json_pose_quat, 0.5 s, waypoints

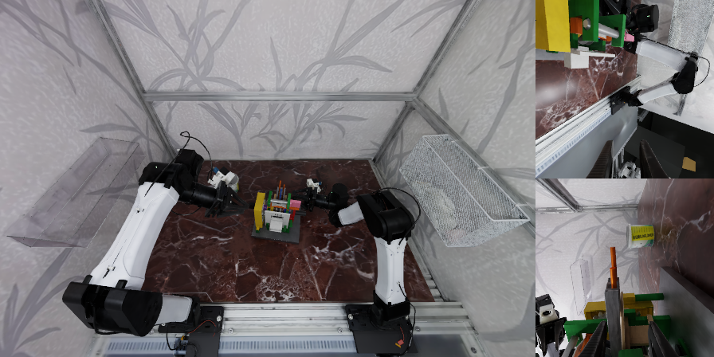R 430 -64 101, 29 96 -4, -5 -3 -100, 38. L 240 131 318, -1 -85 -53, 2 -53 85, 23. Camera -51 61 800, 64 -1 -77, -1 -100 0
{"right": {"position": [0.430, -0.064, 0.101], "rotation": [0.687, -0.711, 0.120, -0.089], "gripper": 0.038}, "left": {"position": [0.240, 0.131, 0.318], "rotation": [0.483, 0.875, 0.006, -0.007], "gripper": 0.023}}

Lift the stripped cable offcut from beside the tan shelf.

{"right": {"position": [0.430, -0.060, 0.118], "rotation": [0.699, -0.702, 0.096, -0.097]}, "left": {"position": [0.236, 0.127, 0.331], "rotation": [0.506, 0.862, -0.006, -0.003], "gripper": 0.022}}
